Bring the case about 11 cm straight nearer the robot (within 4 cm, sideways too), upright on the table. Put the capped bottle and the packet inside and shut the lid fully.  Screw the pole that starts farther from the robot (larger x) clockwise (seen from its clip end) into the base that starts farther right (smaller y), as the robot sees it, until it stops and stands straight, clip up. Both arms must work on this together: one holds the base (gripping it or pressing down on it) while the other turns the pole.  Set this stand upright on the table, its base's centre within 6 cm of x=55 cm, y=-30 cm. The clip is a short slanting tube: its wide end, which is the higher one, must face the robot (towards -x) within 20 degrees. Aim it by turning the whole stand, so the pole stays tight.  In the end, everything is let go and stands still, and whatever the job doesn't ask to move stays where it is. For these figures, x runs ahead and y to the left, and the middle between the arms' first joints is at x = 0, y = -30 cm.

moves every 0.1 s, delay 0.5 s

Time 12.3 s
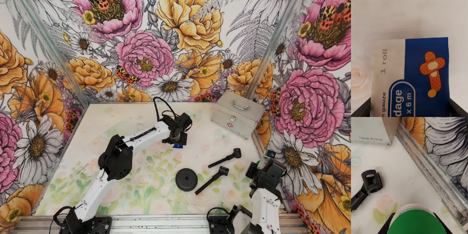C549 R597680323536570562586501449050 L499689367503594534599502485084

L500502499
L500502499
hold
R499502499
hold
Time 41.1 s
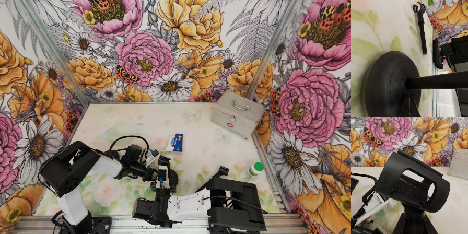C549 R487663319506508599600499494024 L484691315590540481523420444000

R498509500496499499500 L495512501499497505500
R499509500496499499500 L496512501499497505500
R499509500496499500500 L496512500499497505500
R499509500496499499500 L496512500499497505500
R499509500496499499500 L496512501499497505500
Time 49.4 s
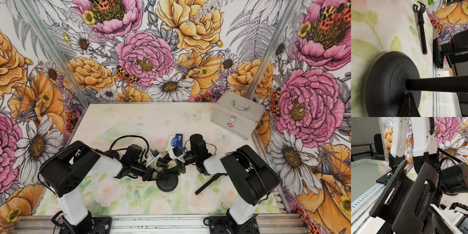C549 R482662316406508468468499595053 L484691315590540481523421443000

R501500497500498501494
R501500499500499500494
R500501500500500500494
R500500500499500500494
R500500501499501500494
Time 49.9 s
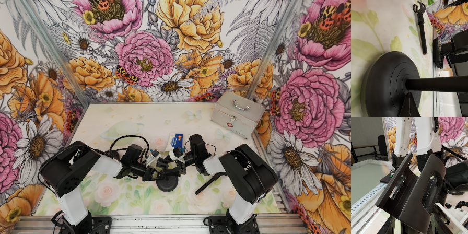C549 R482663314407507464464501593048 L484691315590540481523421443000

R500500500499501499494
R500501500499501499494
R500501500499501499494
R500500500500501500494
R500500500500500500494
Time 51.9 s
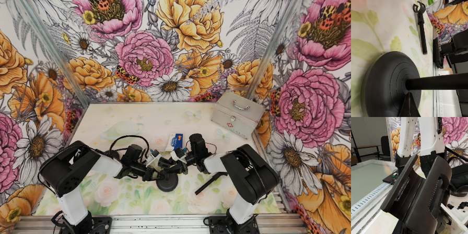C549 R484663314408506462462501593025 L484691315590540481523421443000

R500500502
R500500502
hold
hold
R500501501500502500500
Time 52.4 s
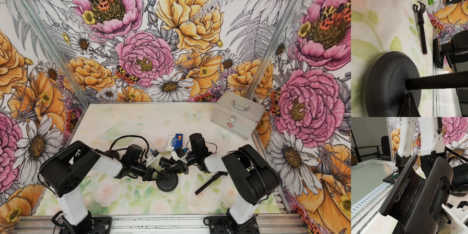C549 R485663314408506462462501593025 L484691315590540481523421443000

R499501501
R499501502501505500500
R499502502501508500500
R499503504501513500500
R498504506501518499500
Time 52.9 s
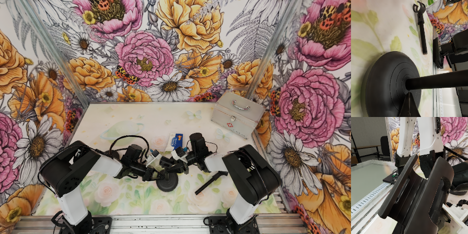C549 R485663314407507463463502593025 L484691315590540481523421443000

R498504508500523498500
R498505509500528498500
R498506511500531498500
R499506512499532499500 L499501499
R500506513498532499500 L499501498
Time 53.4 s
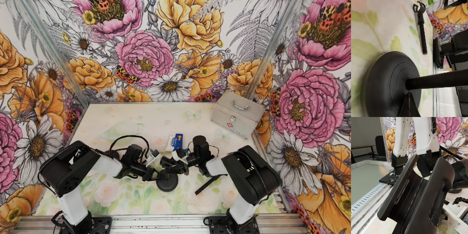C549 R485663314404507471471501596025 L484691315590540481523421443000

R502506513498533499500 L499501498
R503506513498532499500 L499501498
R504506512498532499500 L499501498
R505506512497530499500 L499501498
R506506511498530499500 L499501498
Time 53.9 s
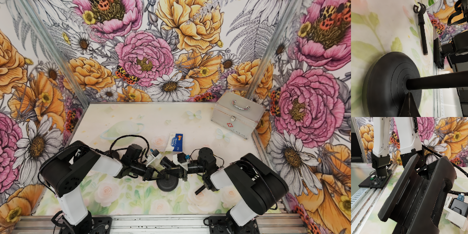C549 R485663315400508502502499600025 L484691316590540481523421443000

R507507511497528499500 L499501498
R508507510498528499500 L499501498
R509507509498527499500 L499501498
R510507509498527499500 L499501498
R512507509498528499500 L499501498
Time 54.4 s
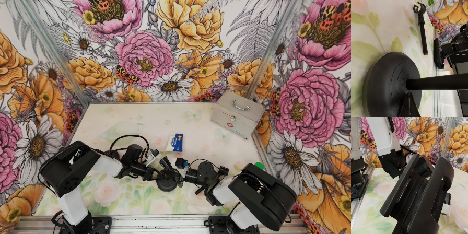C549 R484663316407508535535498594025 L484691316590540481523421443000

R512507509498528499500 L499501498
R511507508498527499500 L499501498
R510506508498526499500 L499501498
R507507507498520498500 L499501498
R505507505498515498500 L499501498
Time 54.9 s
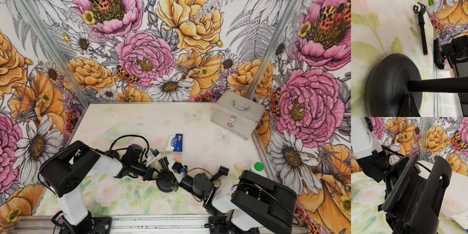C549 R483663317419508559559498581025 L484691316590540482523422443000

R505507505499510498500 L499501498
R504506504499507498500 L499501498
R504506504499506498500 L499501498
R503507503499504498500 L499501498
R503506503499504498500 L499501498
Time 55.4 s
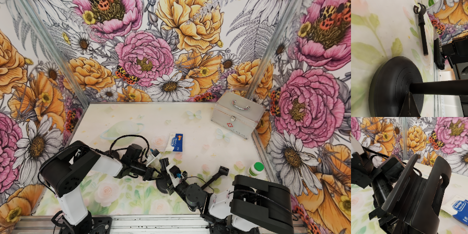C549 R484663317434508575575499566025 L484691316590540482524422442000

R503506503499504498500 L499501498
R503506502499503498500 L499501498
R503506502499503498500 L499501498
R503506502499502498500 L499501498
R503506502 L499501498
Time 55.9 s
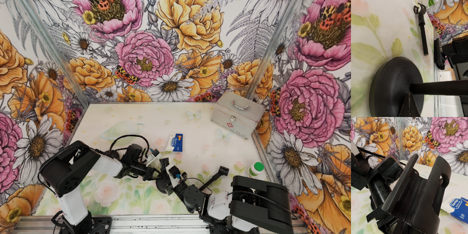C549 R484663317437508577577499564025 L484691316590540482524422442000

R503506501 L499501498
R502506501 L499501498
R502506501 L499501498
R502505501 L499501498
R502505501 L499501498
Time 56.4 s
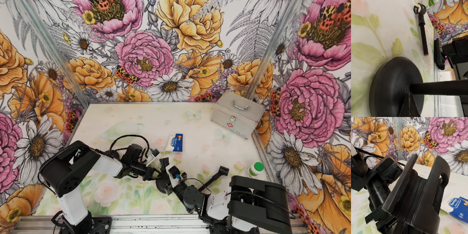C549 R484663317438507578578499562025 L484691316590540482524422442000

R502504501 L499501498
R502504501 L499501498
R502504501 L499501498
R502504501 L499501498
R502504501 L499501498
R502504501 L499501498
R502504501 L499501498
R502504501 L499501498
R502504501 L499501498
R504504502500504498490 L502494498498500496490
R506504502500507498490 L504489498498500492500
R507503503500509498490 L506485498497500490500
R507504502500508498490 L506485498498501490500
R508503500500513498490 L506485497499503491500
R507502497500518498490 L505486497500504492500
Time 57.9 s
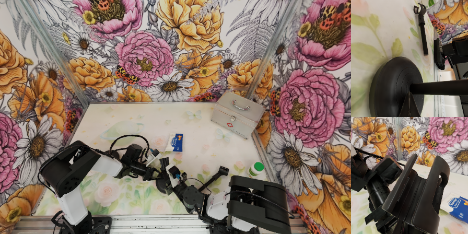C549 R484663317438507578579500562025 L484691316590540482524422442000

R507501495501523498490 L505486496500504493500
R506500494501525499490 L504486495500505493500
R506500495501526499490 L504486496500505493500
R505500496501526499490 L505486496501505493500
R503500497500522499490 L504486497501504493500
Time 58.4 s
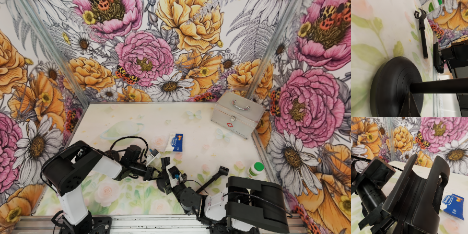C549 R486663318450507586587499550024 L484691317591538485524420445000

R500500496500518500490 L504487498502504494500
R498501496500512500490 L504488499502503494500
R496502495500508500490 L503490500502503496500
R495502495499504500490 L503492501502502497500
R493502495498501501490 L502495502
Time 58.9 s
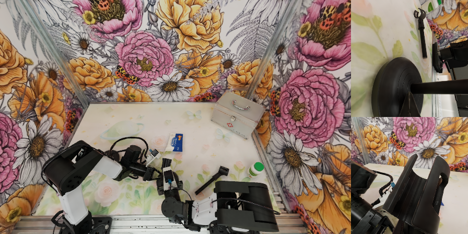C549 R487663318484506598599498516024 L484690316592536484523419447000

R492502495497500502490 L502496503
R492503495497499502490 L502496503
R491503495497498502490 L501497503
R492503495497498503490 L501498502
R491503495496497503490 L500498502
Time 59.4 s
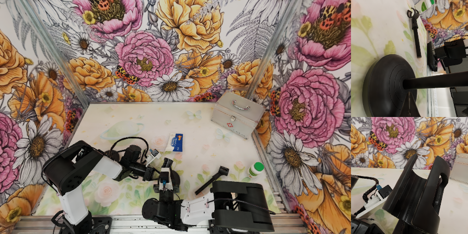C549 R489663318502504600600496498024 L485688315593532481518417446000

R491503496496497503490 L500498502
R491503496496496504490
R491503496496496504490
R491503496496496503490
R492503497496497503490
